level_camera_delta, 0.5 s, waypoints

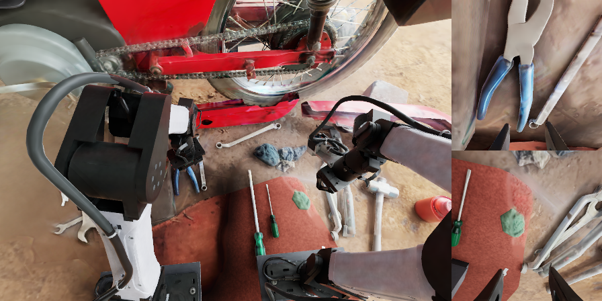R 316 549 178, 0 100 0, 86 0 50, 43. L -85 634 254, 3 100 -5, 84 0 54, 33. Camera 703, 5 90 44, 100 -6 0

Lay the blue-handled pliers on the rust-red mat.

R500500500500500500501 L492500505502500501499
